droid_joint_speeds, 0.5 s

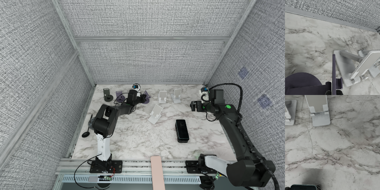R joints -1 68 66 -48 -3 -2, 324 -302 225, 65 2 -76, 3 -100 0, 98. L joints -22 114 66 26 15 -30, 495 55 116, 73 -57 -38, -33 -78 54, 4. Camera -127 67 876, 64 1 -77, 0 -100 -1

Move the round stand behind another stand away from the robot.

[0.00, 0.00, 0.00, 0.00, 0.00, 0.00, 0.00, 0.00, 0.00, 0.00, 0.00, 0.00, 0.00, 1.00]
